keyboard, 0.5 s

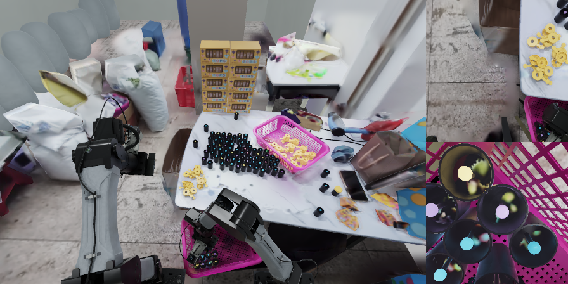R -43 990 250, -11 98 -18, -84 0 54, 27. L -246 529 379, 1 87 50, 100 0 -3, 92. Camera 846, 0 74 68, 100 0 0

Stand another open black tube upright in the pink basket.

R> a10 s7 x11
